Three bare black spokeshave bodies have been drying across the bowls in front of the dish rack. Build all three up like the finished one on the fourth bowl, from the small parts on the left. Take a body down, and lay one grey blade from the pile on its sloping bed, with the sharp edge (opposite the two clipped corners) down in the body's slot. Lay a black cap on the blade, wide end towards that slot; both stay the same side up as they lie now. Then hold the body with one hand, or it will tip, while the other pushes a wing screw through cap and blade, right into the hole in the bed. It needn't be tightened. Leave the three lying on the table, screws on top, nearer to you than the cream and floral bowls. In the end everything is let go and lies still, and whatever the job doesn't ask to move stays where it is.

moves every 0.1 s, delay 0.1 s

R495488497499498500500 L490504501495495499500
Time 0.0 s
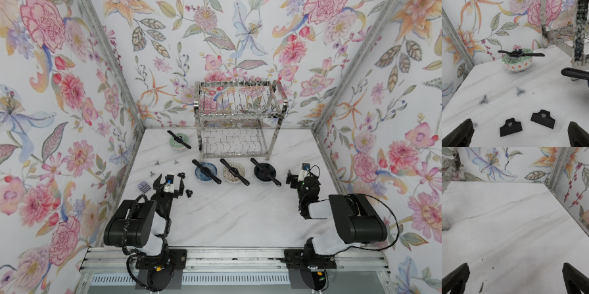C551 R601702374520532593598489483093 L441696363500513599596526496093

R490476494499496501500 L481507502489490498500
R483462492499493501460 L477507503487487497469
R479458492498491501460 L476507505486486496469
R477465492494490501478 L477516504483486495483
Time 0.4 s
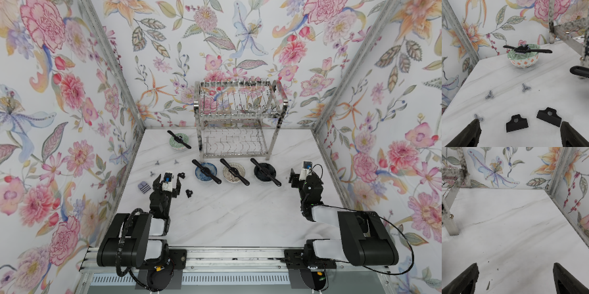C551 R599693372517530594598490486064 L438695363494518598597525502071

R484485493492493501500 L483518502485489496500
R482489491490493501500 L483513501487489496500
R480487490489491501500 L483509501488489495500
R475471489492489501500 L481503503489488495500
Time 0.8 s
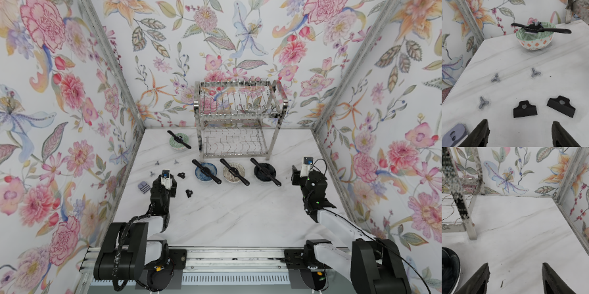C551 R594684370509534594599490494052 L433700363485534593597523508063

R481472493496492501500 L485499504492490496500
R479475491495491501500 L485501502491490495500
R476481489492490501500 L484503501490489495500
R472472488492488501500 L482501502489487494500
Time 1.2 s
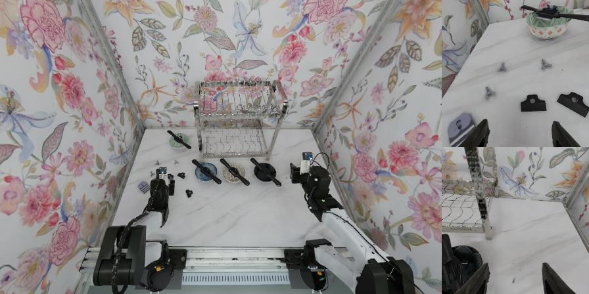C551 R587675368501537593600491503052 L430702364478544587597521514063

R478472491496491501500 L485498502493489495500
R477474490496491501500 L485500501492489495500
R473479488494490500500 L484504499490489494500
R467473487494488500500 L482503501489487494500
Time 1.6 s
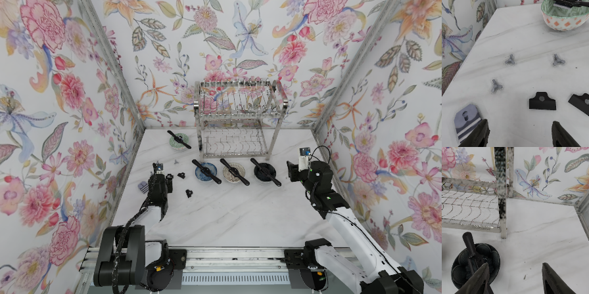C551 R580667365492541591599492513052 L426703364472552581596518521063

R476474491496491501500 L486501502491490495500
R475478491496491501500 L487503500491490495500
R471483490494490500500 L485505498489489494500
R462480488493488500500 L483504499488487493500
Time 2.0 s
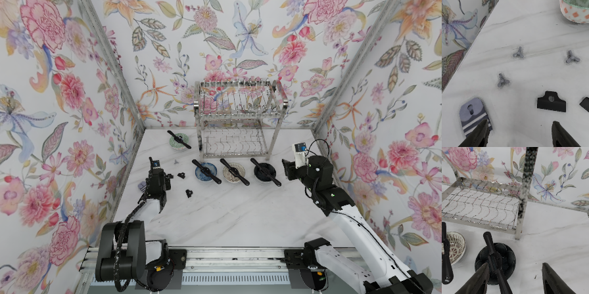C551 R571659363482544588597492524052 L423703365468561573595516528063

R472482491496491501500 L486502500491489494500
R473485491496492501500 L487503498491489494500
R469490491495492501500 L486505496490489493500
R459488491494490501500 L483504498489488492500
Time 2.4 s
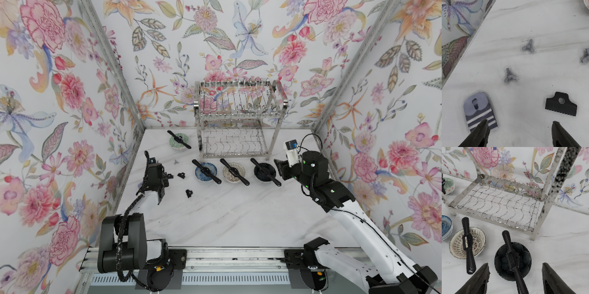C551 R561654360472548583593492536052 L419705365466569563593513535063

R470488494496493502500 L486502499492490494500
R473493495496495502500 L488503498491491493500
R470498495496494501500 L489505497490490492500
R460499495496491501500 L486505498488489490500
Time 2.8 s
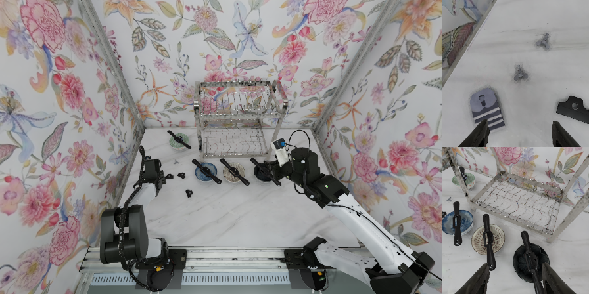C551 R549653358463552577588494546052 L415706365464576554589512543063

R469497497497494501500 L491503498491491492500
R472501499498495502500 L492504496491492491500
R470505499498494502500 L492506495490491490500
R462508500498492502500 L488506497489490489500
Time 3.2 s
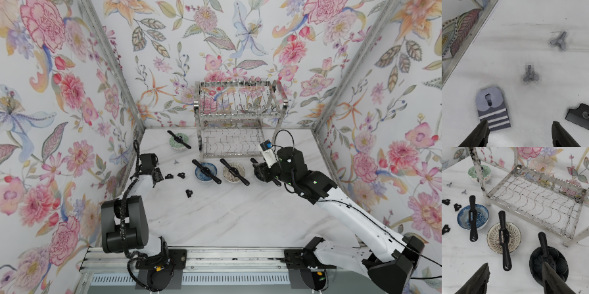C551 R538656356457557570583495555052 L411706366465583544586510550063

R469503502499494503500 L491504497491492491500
R469503504500494504500 L492505495491492490500
R467502505501493505500 L492506494490491489500
R460507505501491506500 L488507496489490487500
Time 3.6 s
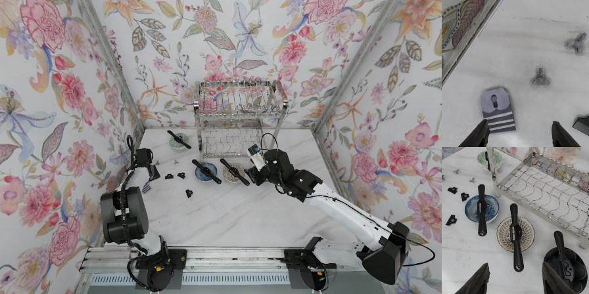C551 R530664356454562564579495561052 L407707367468588535582508557063

R467504504501493505500 L492506495491492489500
R469508504501493505500 L493507494491492489500
R469512504501493505500 L493508493490492488500
R465520505501491504500 L489508495489490486500
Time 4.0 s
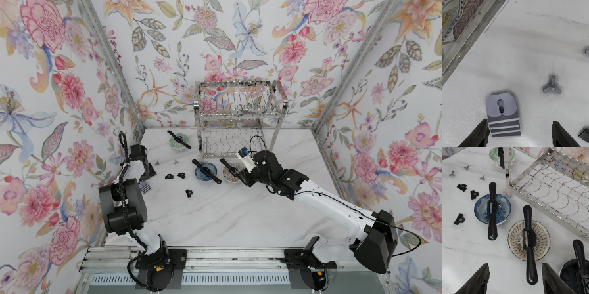C551 R521669356450563559574497567052 L403709367473593526578505563063

R472518503500493503500 L492506494491492489500
R474522503501494503500 L495508492491492489500
R473522503502496503500 L497510491491493488500
R470528504502496503500 L493512494491492487500
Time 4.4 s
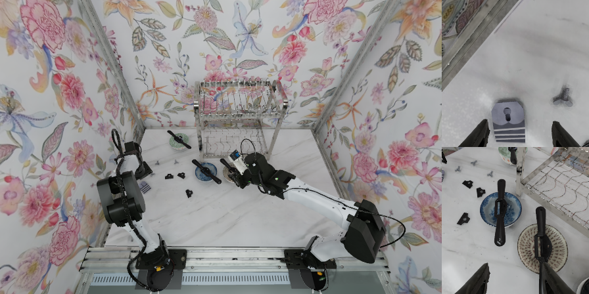C551 R513677357446564555571499571052 L399711368479596518573503569063

R476523504501497503500 L494510493492493489500
R480520505502499503500 L500506492494495492500
R482514506503500504500 L505502492496498494500
R481514506503500504500 L506500493497499495500
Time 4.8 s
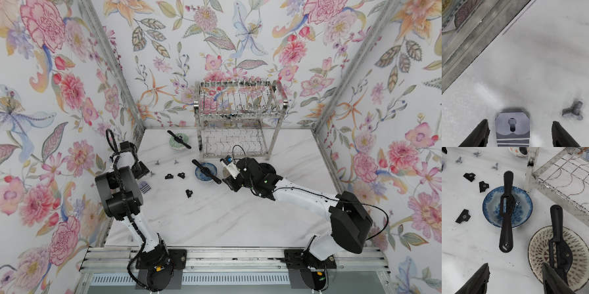C551 R507686358445565552568499573052 L396713368485598512569502573063

R485516505502501504500 L505500494497499496500
R489512505501501503500 L504500494497499497500
R491509505502502503500 L502499495497499497500
R491506504502502503500 L501500497
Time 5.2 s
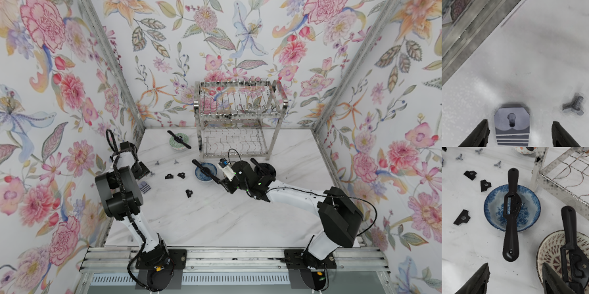C551 R503692359444564552567499574052 L397713367487599511569501573063

R492506504501502503500
R493508503501501503500 L500503498
R494509503500501503500 L500503499
R494509503 L500501500
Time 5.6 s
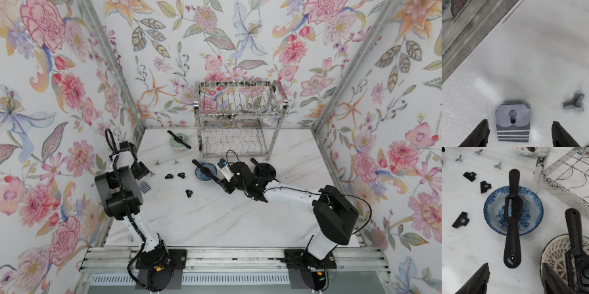C551 R501694359443563553567499574052 L397713366489599509568501573063

R495507502
R496504501
R497502501
R497501500
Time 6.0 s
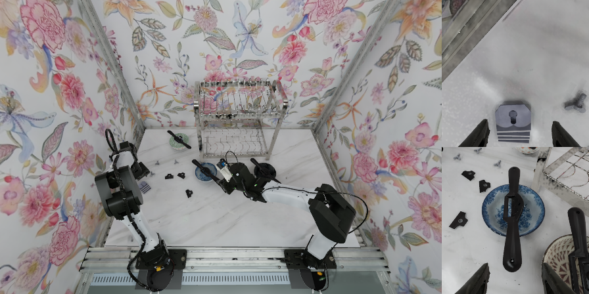C551 R501696360443563553567499574052 L397713366489599509568501573063

R497502500
R498502500
R499502500
hold
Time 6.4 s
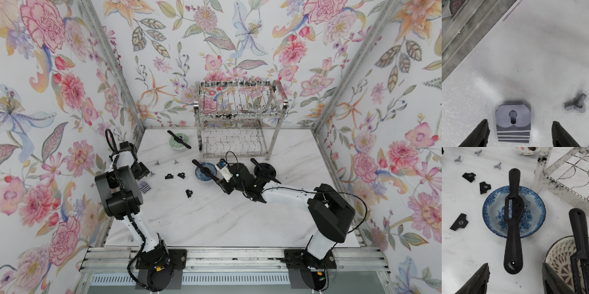C551 R500696360442562553568500574052 L397713366489599509568501573063

hold
hold
hold
hold
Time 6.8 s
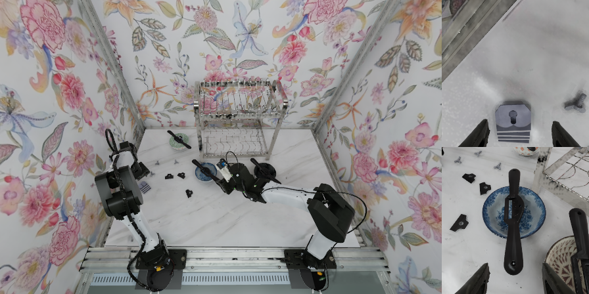C551 R500696360442562553568500573052 L397713366489599509568501573063

R497508502501500500500 L497507497501497501500
R494514503 L496514495501495501500
R494516503 L496517493500495501500
R494515503502501500500 L498519491499496500500
R495508505503501501500 L500517493
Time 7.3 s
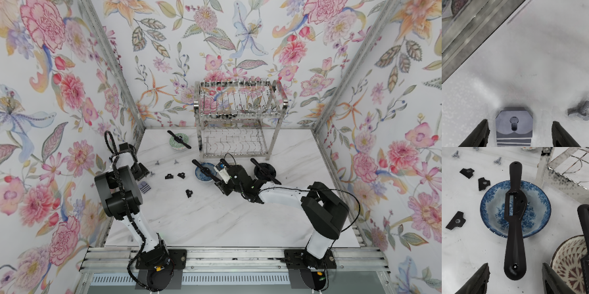C551 R499701360442563553568500574052 L396715366488599510566500575063

R495505506503501501500 L500517494
R496505506 L501517494
R497502504 L501515494
R497503504 L502513493
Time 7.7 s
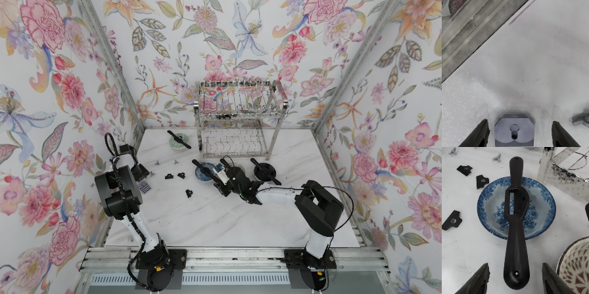C551 R497704361442562553568500574052 L396717367488599511565499576063

R497503504 L502511492
R497505505 L502510492
R498504504 L502510492
R498501504 L502510492
